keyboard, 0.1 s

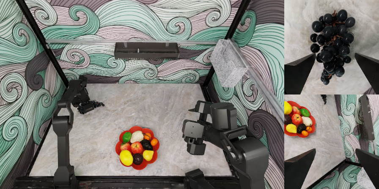R 184 513 293, -30 65 70, 19 -68 71, 86. L -383 857 631, -1 99 12, -47 -11 88, 86. Camera 894, 0 76 65, 100 0 0

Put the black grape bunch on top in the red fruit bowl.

R> x1 L> f1 s1 x40
